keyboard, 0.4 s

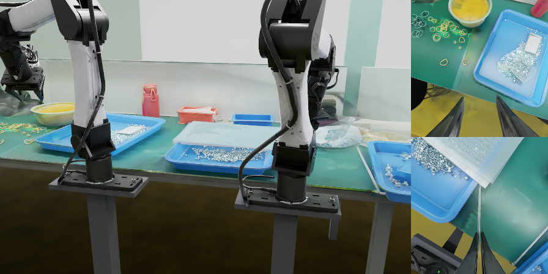R 243 324 982, -12 95 28, 92 0 39, 3. L -513 239 1136, -4 82 57, 100 0 6, 51. Camera 418, 0 30 95, 100 0 0

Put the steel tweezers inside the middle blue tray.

R> a39 f5 w9 q9 x3 L> x1
